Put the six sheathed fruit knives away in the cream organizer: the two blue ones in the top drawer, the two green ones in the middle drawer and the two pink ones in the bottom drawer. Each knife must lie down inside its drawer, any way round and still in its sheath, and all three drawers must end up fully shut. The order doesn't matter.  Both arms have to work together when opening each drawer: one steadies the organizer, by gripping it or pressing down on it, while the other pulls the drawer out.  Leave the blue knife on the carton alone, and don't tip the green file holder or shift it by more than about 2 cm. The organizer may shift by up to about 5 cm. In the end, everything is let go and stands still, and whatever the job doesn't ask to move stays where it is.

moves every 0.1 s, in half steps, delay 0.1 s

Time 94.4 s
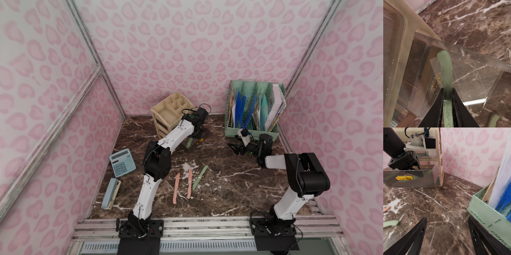C550 R558692388429527564567502574075 L500693400495591542590522462017

L493496497
L495496497
L500494498
L503494497
L504496499
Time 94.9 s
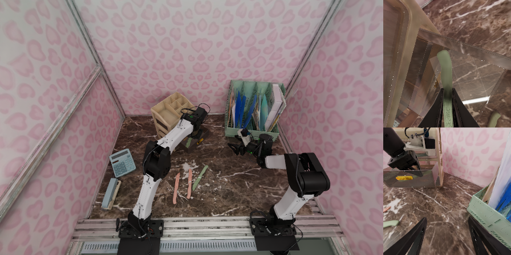C550 R558692388429527564567502574075 L499693400495591541590521462017

hold
hold
hold
L502498502502500500514
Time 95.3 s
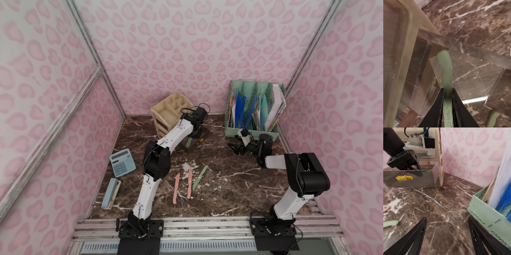C550 R558692388429527564567502574075 L499693399495591540590521462017

L502498502502500500506
hold
hold
hold
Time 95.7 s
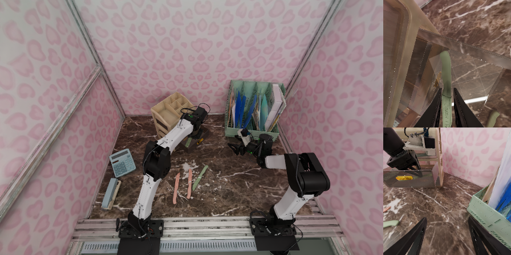C550 R558692388429527564567502574075 L499693399495591540590521462023

hold
hold
L507474494
L513450487
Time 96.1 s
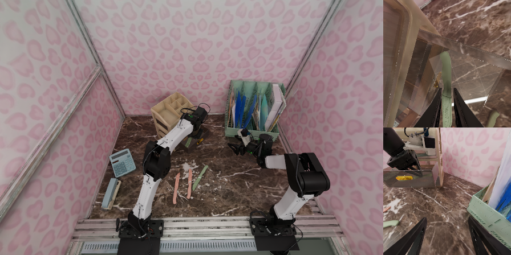C550 R558692388429527564567502574075 L499693400496591540590521462023

L511416487507502496500
L507400486511502495500
L498410480512504497500
L489402480516504497500
